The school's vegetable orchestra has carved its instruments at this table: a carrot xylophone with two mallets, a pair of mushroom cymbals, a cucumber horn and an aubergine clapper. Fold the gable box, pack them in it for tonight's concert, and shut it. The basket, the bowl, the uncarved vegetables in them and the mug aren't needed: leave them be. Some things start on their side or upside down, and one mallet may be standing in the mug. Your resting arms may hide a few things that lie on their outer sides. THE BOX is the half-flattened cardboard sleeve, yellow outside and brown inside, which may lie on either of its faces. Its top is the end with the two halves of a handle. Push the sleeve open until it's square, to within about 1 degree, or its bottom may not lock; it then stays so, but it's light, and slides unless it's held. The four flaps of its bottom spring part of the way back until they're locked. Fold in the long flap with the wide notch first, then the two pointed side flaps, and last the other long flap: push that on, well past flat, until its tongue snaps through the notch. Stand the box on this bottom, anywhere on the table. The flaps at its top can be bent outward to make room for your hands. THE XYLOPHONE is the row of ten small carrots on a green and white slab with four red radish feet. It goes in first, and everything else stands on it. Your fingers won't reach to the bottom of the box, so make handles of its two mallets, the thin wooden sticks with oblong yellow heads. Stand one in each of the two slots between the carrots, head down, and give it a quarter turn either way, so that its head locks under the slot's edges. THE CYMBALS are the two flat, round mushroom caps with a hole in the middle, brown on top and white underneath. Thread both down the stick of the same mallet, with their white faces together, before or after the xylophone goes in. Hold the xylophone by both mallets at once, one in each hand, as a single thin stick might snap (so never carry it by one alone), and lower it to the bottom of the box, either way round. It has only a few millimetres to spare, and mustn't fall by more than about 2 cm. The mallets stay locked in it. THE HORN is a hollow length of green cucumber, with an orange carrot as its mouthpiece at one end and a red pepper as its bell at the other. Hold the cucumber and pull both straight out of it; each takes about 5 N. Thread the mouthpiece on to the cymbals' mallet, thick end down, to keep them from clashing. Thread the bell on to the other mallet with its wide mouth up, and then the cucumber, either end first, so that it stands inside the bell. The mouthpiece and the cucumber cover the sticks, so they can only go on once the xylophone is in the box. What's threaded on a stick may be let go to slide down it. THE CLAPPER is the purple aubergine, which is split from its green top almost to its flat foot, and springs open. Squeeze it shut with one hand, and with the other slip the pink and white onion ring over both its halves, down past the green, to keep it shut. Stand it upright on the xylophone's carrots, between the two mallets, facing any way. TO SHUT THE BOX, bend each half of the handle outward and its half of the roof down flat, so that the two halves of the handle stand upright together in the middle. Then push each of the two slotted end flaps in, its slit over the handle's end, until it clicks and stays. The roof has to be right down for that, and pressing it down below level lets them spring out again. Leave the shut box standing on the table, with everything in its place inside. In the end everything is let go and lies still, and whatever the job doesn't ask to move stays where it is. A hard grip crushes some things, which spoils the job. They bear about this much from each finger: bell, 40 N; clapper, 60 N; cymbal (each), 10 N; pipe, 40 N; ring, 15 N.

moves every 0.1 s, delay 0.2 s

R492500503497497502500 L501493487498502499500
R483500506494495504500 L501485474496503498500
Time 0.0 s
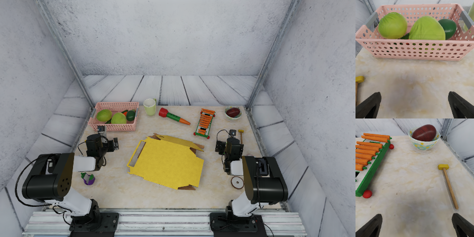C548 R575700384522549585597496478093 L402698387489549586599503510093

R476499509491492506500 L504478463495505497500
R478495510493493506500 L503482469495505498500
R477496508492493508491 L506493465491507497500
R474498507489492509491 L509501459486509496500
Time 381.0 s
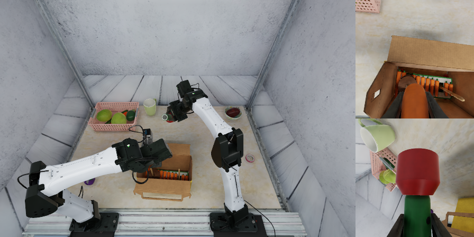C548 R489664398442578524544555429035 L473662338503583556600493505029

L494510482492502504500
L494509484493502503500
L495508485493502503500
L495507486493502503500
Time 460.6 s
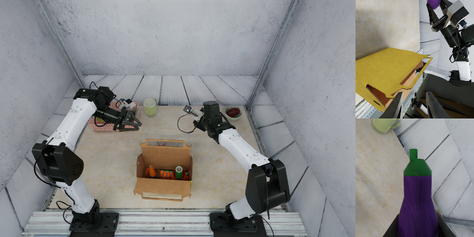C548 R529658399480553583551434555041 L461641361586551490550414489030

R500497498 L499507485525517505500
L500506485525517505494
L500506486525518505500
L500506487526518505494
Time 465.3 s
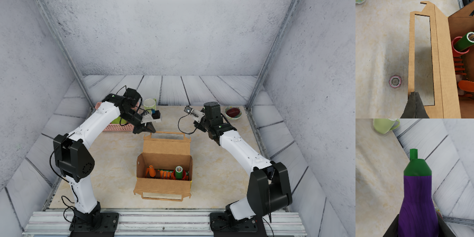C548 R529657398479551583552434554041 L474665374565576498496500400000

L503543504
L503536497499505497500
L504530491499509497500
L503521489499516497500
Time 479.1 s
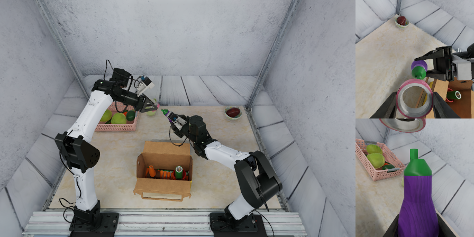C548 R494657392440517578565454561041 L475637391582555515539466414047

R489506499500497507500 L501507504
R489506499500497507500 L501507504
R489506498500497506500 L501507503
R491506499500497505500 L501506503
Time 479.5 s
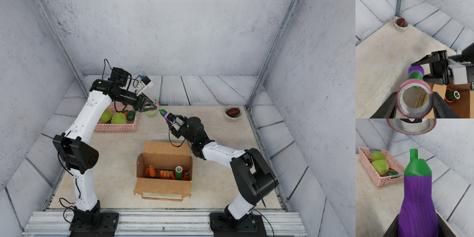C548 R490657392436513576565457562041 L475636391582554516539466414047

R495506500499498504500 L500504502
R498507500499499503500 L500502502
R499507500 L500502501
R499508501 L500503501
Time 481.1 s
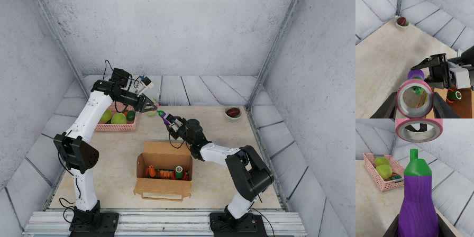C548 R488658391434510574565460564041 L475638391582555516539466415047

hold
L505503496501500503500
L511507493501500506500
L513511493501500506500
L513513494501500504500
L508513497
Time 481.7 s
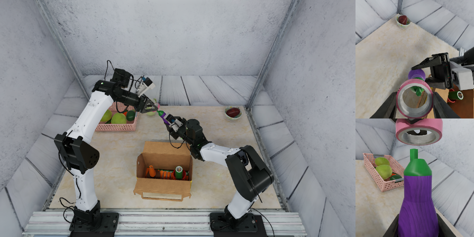C548 R488658391434510574565460564041 L477640390580558515540467414047

L506507499503499500500
L506498499505499499500
R500495501 L506495498505499499500
R500494501 L505496497505499500500
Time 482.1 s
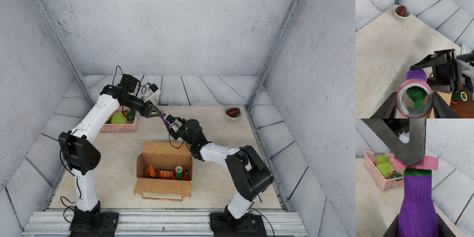C548 R488660391434513574565461565041 L480647390579560514541466415047

R500494501 L504497497504499500500
R500495501 L504496498505499499500
R500495500 L503496498505499499500
R500496500 L503496498505499499500
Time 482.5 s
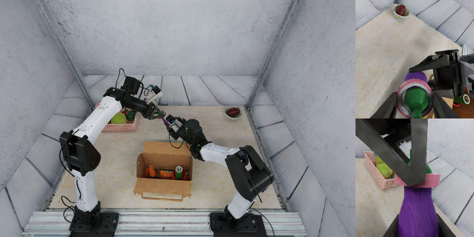C548 R488659391434512574565460565041 L483650390578561513541466415047

R500496500 L503496499505499499500
R500497500 L502495499504499500500
R500497500 L501496498504499500500
L501496498504499500500
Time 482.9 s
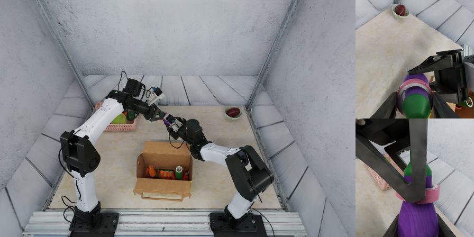C548 R488659391434511574565460564041 L485652390579560514540466415047

L501498498504499500500
L500497499503499500500
L499496499503499500500
L498495499503498500500
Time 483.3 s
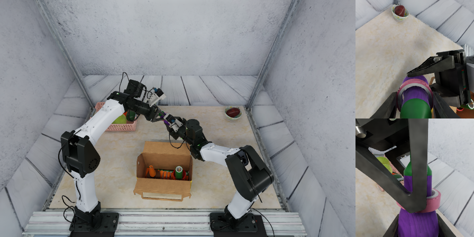C548 R488659391434511574565460564041 L486653389579560514540467415047

L498495499503499500500
L497495499503499501500
L497494499503499501500
L497495499503499501500
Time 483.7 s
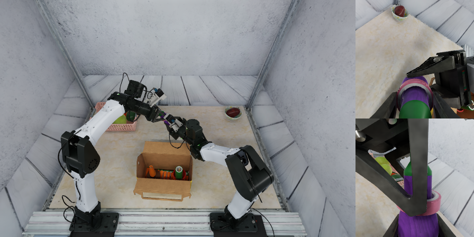C548 R488659391434511574566460564041 L486653389579559514540467415047

L497495499
L498495499
L500496499
L500497499
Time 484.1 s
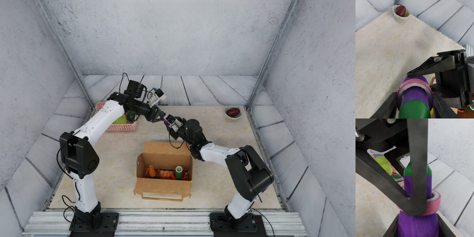C548 R488658391434510574565460564041 L486652389578560516542469415047

L500498499
L501498499
L501498499
L501498499
L501498499
L501498499
L500498499
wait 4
L501499499500500499511
L501499499500500499511
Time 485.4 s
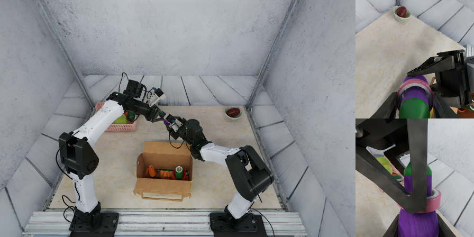C548 R488658391434510574565460564041 L485652389578560517542469414047

L501500499500500499506
hold
L501502500
hold
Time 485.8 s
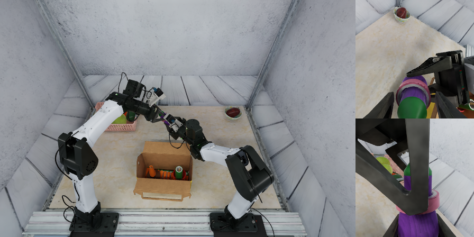C548 R488659391434511574565460564041 L485651389579560517542470414057

L497497502
L494493503
L492489503
L491486503
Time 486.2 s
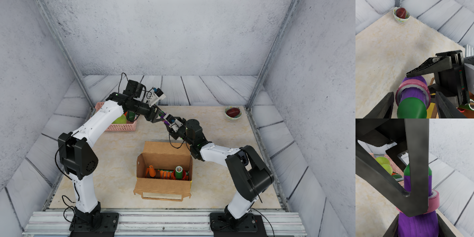C548 R488659391434511574565460564041 L485651389579559517541469414057

L494493502
L496501501497500502500
L497507500497500502500
L498507501497500502500
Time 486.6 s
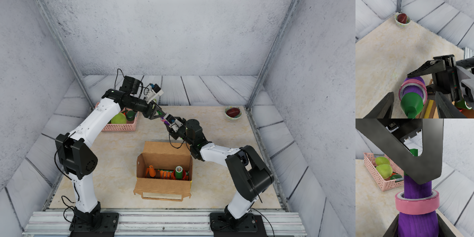C548 R488659391434511574565460564041 L484646389580558518541470414057

L498508502498500502500
L498508502498500502500
L498507503
L499506504
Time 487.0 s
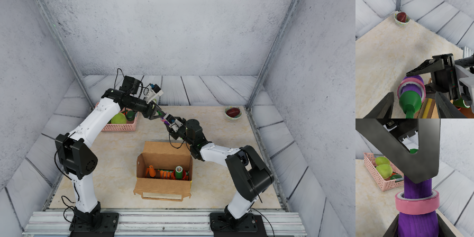C548 R488659391434511574565460564041 L483646389579558518541470414057

L499506504
L500505502
L500503501
hold
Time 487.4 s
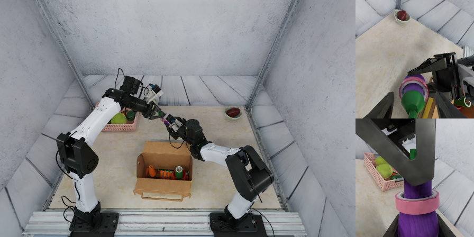C548 R488659391434511574565460564041 L483647390579559517541469414057

L500501501500500500495
L500501501500500500495
L500501501500500500492
L500500500500500500492
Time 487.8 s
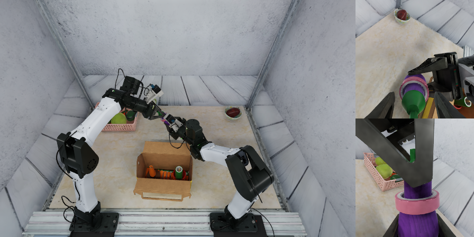C548 R488659391434511574565460564041 L483647390579559517541469414053

L500500501500500500492
L500500500500500500492
L500500500500500500492
L500499500500500500492
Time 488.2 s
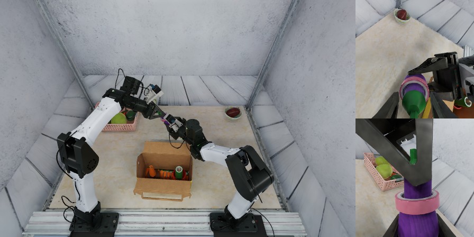C548 R488659391434511574565460564041 L483648390579559517541469414041

L500499500500500500492
L500499500500500500492
L500499500500500500492
L500500500500500500492
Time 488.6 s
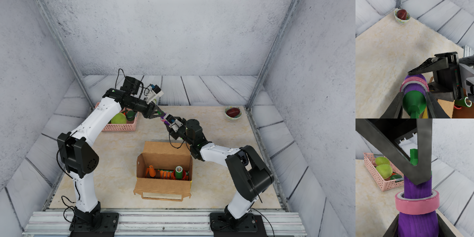C548 R488658391434511574565460564041 L483648390579559517542469414030

L500500499500500500495
L500500499500500500495
L500500499500500500506
hold
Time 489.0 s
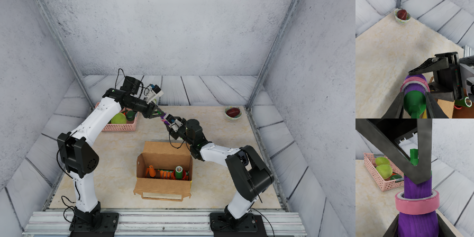C548 R488658391434511574565460564041 L483648390579559517542469414029

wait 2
R500500500500500500530
R500500500500500500530
R500502500499500500517
R500505500
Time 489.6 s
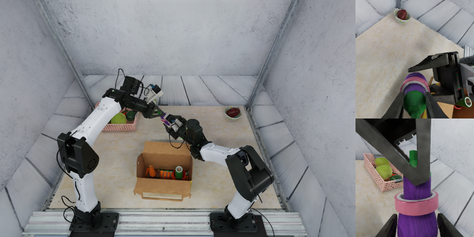C548 R488657391433509574566460564070 L483648390579559517542469414029

R500507500
R500507500
R511505490
R522504479498501498500
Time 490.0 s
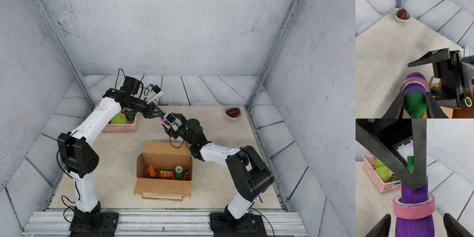C548 R488657391433509574566460564070 L483648390579560516542469415029

R531504469498501498500 L500498500
R525507475497500498500 L500498500
R526513478493502497500 L500498500
R528522478489504494500 L500498500
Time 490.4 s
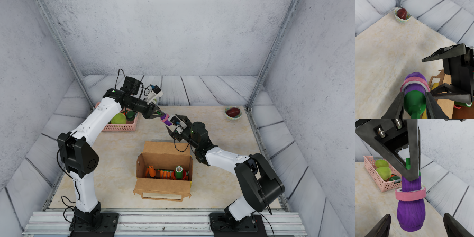C548 R495652384435506575567459562070 L483648390579560516542469415029

R529526477487505493500 L500498500
R531526480485507493500 L503500485501503504500
R531531485482509493500 L505501470502506508500
R534537487479511492500 L505502458502509511500
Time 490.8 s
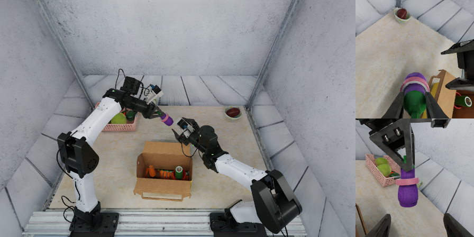C548 R502650377437510577568460561070 L483648390578560516542469415029

R537540486476512492500 L506498450503511513500
R539541484475513492500 L503496449504511513500
R536539484476512492500 L499499455503510513500
R536537483476512493500 L497503455503510514500
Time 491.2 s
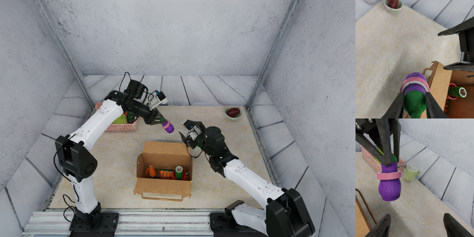C548 R513653373445523580572465559070 L486649377573568510536475410029

R538534483476513494500 L497505455503511515500
R534527485479512495500 L497505459503510514500
R535525483478513496500 L497503457504510514500
R537525481477513496500 L496504456505511515500
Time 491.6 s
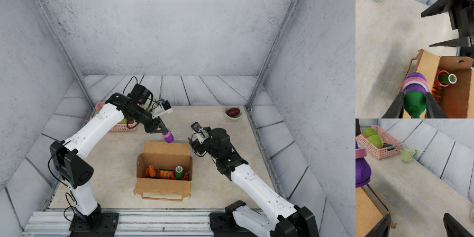C548 R523659369456540580577471556070 L488650364564577504528482406029

R534524482479512497500 L495503461504509513500
R535525480478512497500 L495503460505510513500
R536526477477513498500 L495504459505511514500
R532523480479511498500 L494504465504509513500
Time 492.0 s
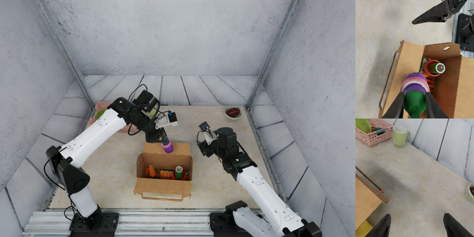C548 R534662365467553578583477551070 L489651351555583501518489402029

R533522478479511499500 L495503462505510513500
R534522476477512500500 L494503461506511514500
R528520478480509501500 L492502468505509513500
R526520476480509502500 L492501479503505509500
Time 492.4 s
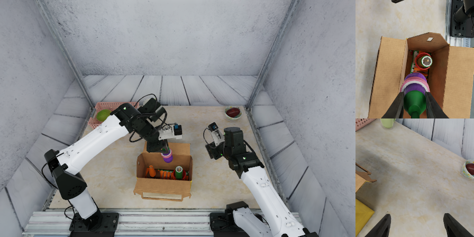C548 R546665360479566572589483542070 L490652339545589499507495400029

R523522476480508503500 L490500493502501506500
R523521477480507503500 L490498500502499503500
R513517482484504503500 L492497499
R509516483485502503500 L493496499
